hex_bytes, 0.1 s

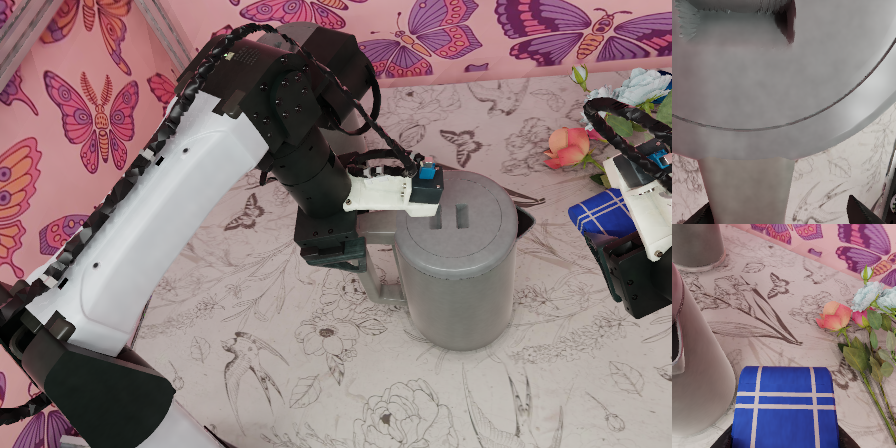R 176 479 263, -23 56 79, 94 -9 34, 51. L -87 475 287, 18 98 -5, -7 -4 -100, 70. Camera 700, -20 82 54, 97 23 0

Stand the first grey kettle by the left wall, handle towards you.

800800800800800800E2D7EE8138137E57EA8123B8
